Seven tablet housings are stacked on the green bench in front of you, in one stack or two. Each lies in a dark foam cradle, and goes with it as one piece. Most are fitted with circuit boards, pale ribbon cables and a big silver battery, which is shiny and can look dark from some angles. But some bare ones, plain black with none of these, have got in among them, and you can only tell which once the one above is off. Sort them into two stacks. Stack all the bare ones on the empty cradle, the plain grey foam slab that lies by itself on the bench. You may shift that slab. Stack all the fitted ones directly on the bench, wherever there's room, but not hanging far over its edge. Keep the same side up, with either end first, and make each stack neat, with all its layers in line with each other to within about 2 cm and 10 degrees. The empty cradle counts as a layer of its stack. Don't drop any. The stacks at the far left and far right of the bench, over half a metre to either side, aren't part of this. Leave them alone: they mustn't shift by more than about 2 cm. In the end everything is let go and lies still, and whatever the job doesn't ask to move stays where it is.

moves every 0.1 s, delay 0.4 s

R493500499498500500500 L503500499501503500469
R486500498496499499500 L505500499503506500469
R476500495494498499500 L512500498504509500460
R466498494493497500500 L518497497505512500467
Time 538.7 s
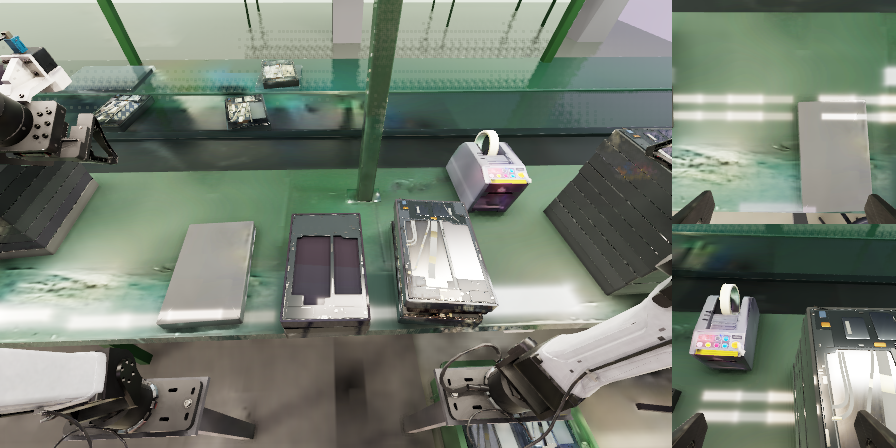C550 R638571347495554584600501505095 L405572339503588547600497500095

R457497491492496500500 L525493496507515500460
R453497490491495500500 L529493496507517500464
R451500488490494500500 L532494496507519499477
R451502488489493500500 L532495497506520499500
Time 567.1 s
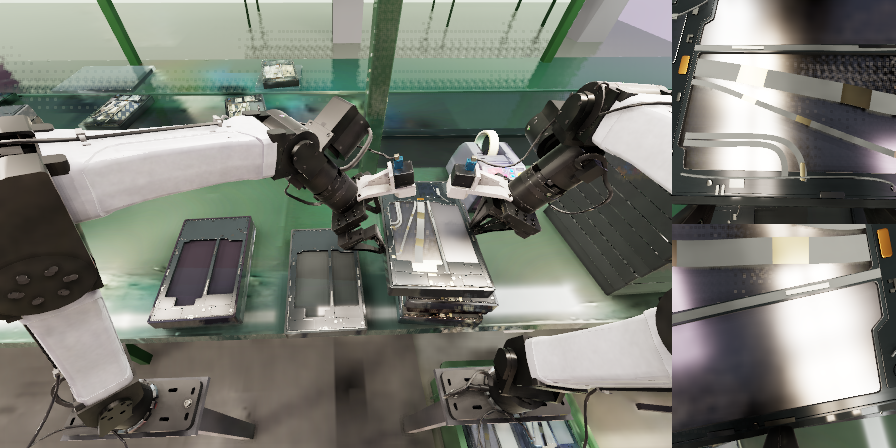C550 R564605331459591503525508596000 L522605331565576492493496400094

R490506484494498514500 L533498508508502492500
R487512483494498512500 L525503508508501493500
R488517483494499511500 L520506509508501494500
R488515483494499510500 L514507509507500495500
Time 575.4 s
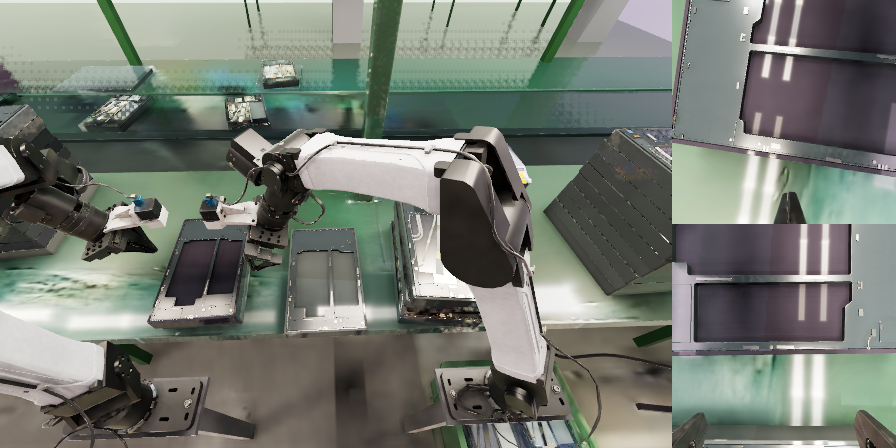C550 R461622334455589496495502600094 L407623331543590511517504402000

R491515501 L508511492496499491500
R491513501 L510509492496500492500
R491512501 L511507492496500493500
R491512501 L511505492496500493500
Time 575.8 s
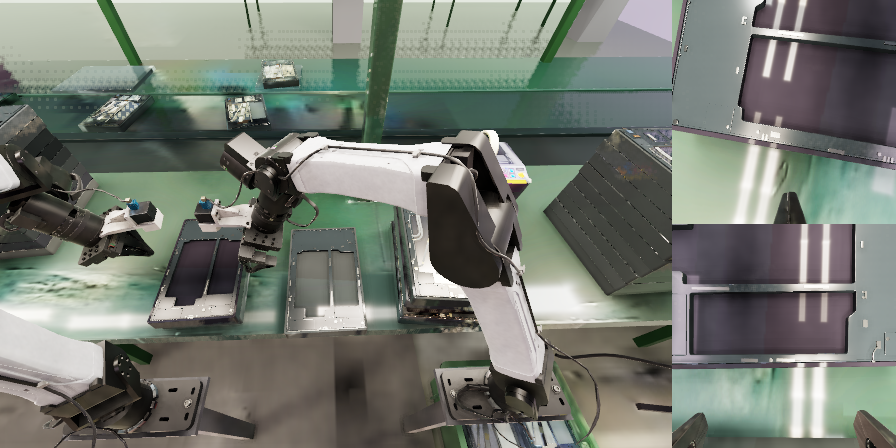C550 R459623334456590495495503600094 L405625330544589512520504402000

R491512501 L511505491495500493500
R493510501 L511505491495500493500
R495505501 L510504492495500494500
R497499502 L508502493496500495500
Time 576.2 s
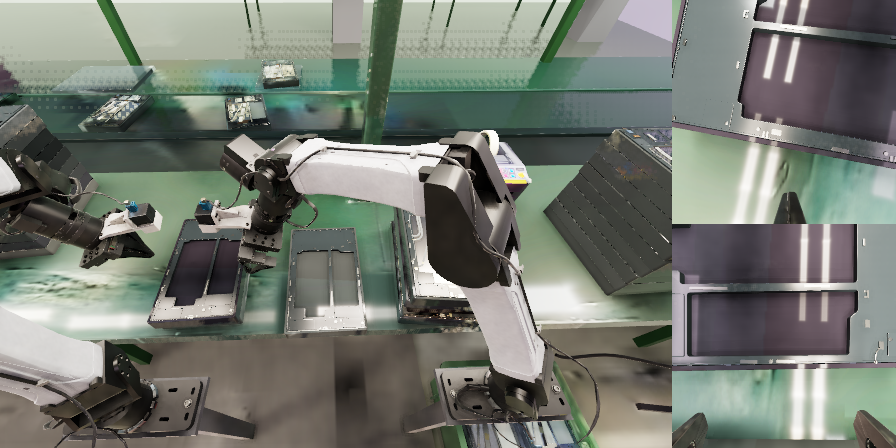C550 R458624334456590496495503600094 L404626330545588513520504402000

R499498501 L505500495498500497500
L503500496
L501500498
hold
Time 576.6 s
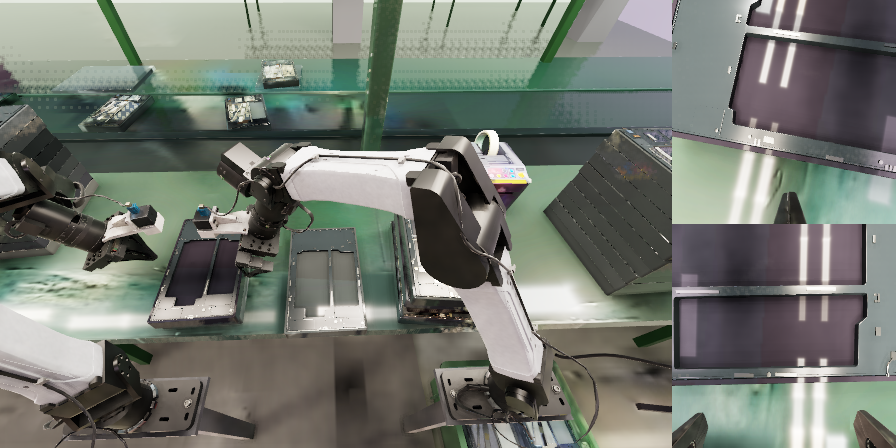C550 R457627334456590496496502600094 L406627329548587511521501402000

hold
hold
hold
R500508502 L498499503500500502500
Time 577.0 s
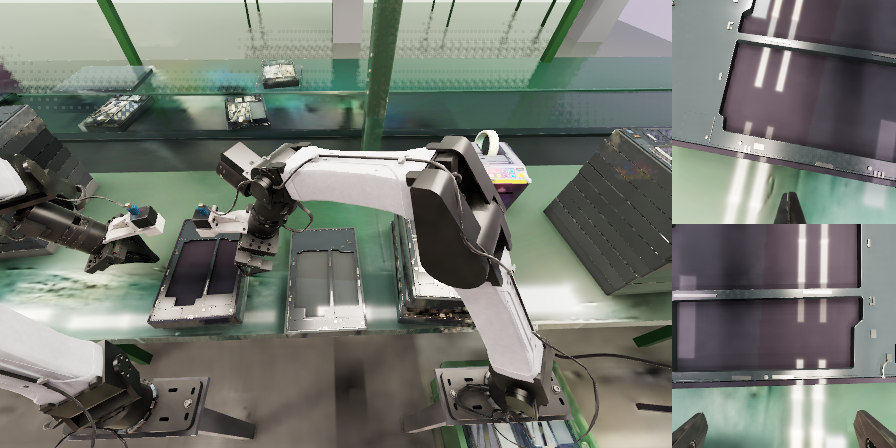C550 R456627334456590497496502600094 L407627328551586510520499402000

R499517505 L497499506499500504500
R499528505 L497499506499500506500
R501541504 L497498506498499507500
R503545502 L496498505498499508500
R502541502 L495498505499499508500
R498527503500499501500 L494497506500499508500
R496517504500499503500 L494496506501499508500
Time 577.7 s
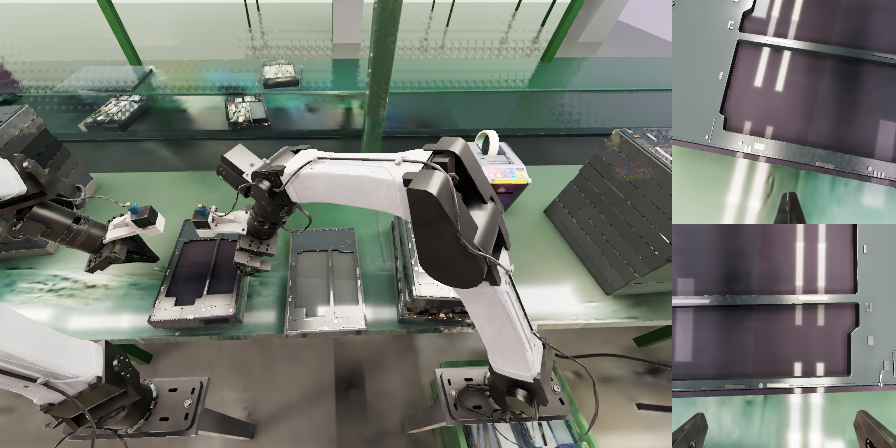C550 R455629335454589497496501600094 L408627328550586509521498402000

R493510503500499504500 L494496506502500507500
R492507501499498504500 L494495507503500507500
R489505499498497505500 L493495507503500506500
R485502498498497507500 L493496506502500505500
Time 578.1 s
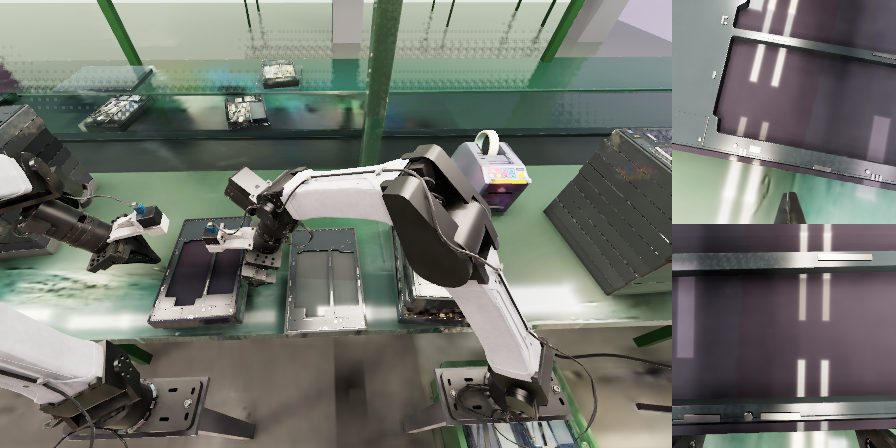C550 R455640335455589497496502600094 L408628328548588506521495402000

R477500497499496508500 L490498503501500503500
R469497497500496510500 L488500500500500502500
R463497496500496510500 L484501498499500503500
R457497496500497511500 L480502496498501503500
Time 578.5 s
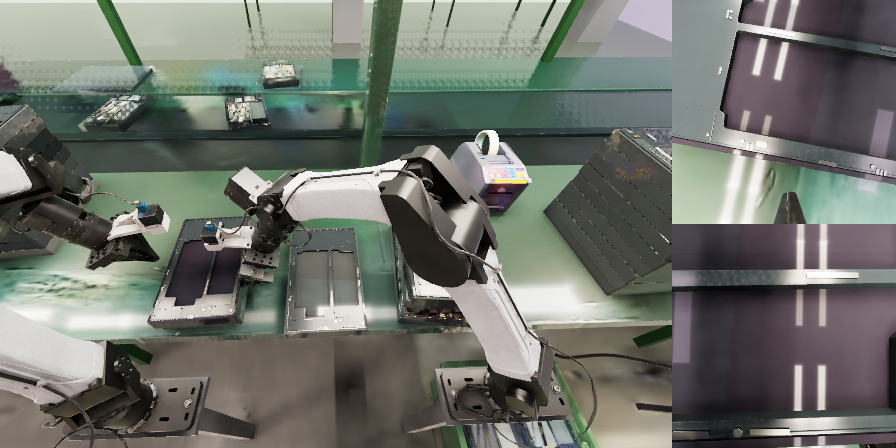C550 R454640335454589497496501600094 L407627329544590507522498402000

R453496494500497512500 L478503494497501503500
R452496493501497513500 L478505492496501502500
R455496491500497513500 L482506491495502501500
R457496490500496514500 L485506491495502500500
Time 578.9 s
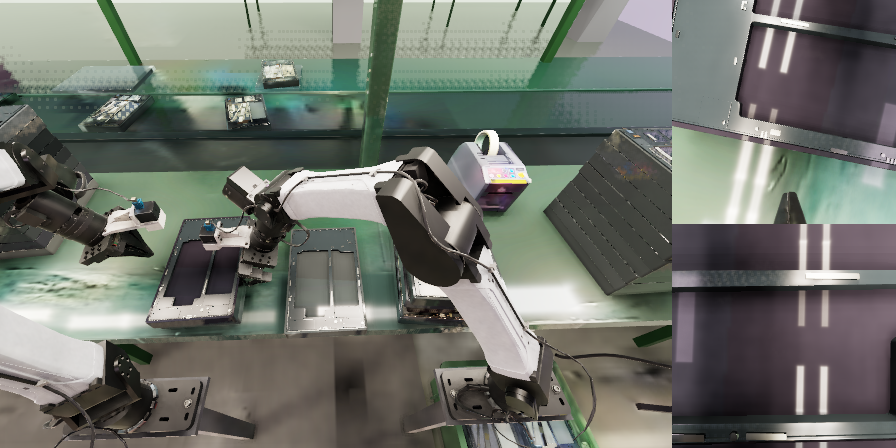C550 R452640336454589496496502600094 L402625331539592510523501403000

R460496490500496514500 L490506492496502499500
R463495490500496514500 L494506492496502499500
R475500492500497510500 L499506492496502498500
R485506493500498506500 L501505493496502497500
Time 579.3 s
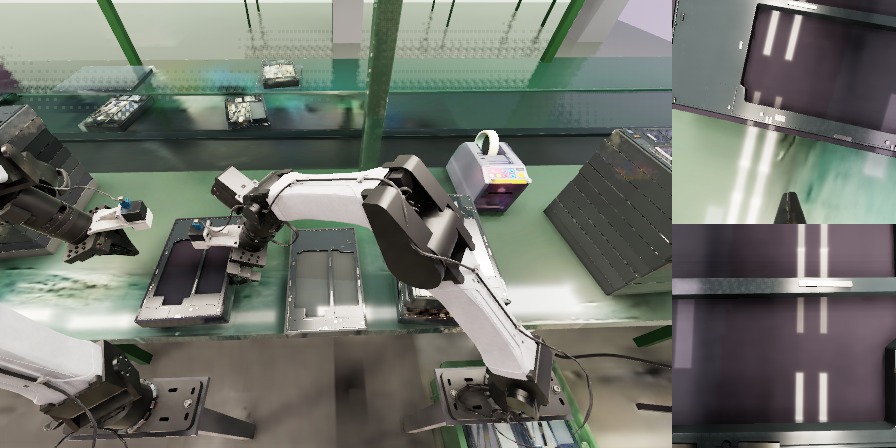C550 R446640336452588496496502600094 L396625331535593510523502403000

R490499493500498504500 L502505494497502497500
R494493494500499503500 L502505495497501496500
R495484493500499503500 L502506495497501496500
R495477493500499503500 L502506495497501495500
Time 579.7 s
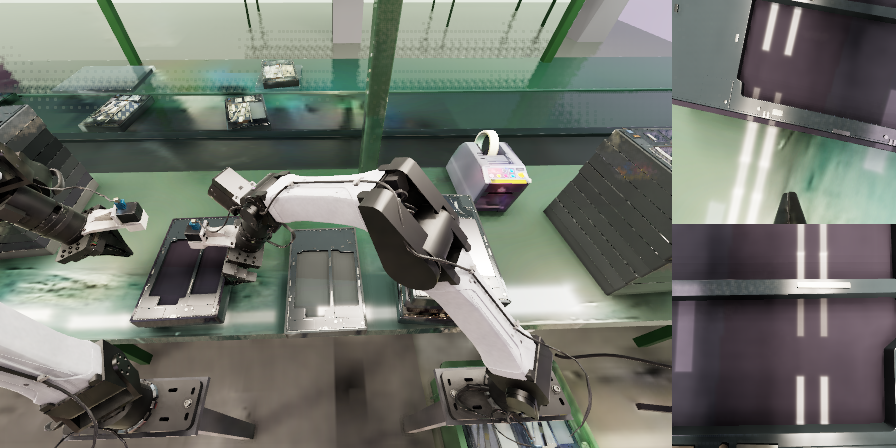C550 R445641336451587496497502600094 L394625330533594509523502403000

R496471493500499503500 L502506495497501495500
R496468494500499504500 L502504496498501496500
R496465496500499504500 L502501498500501496500
R495463497500499505500 L503499499501501497500
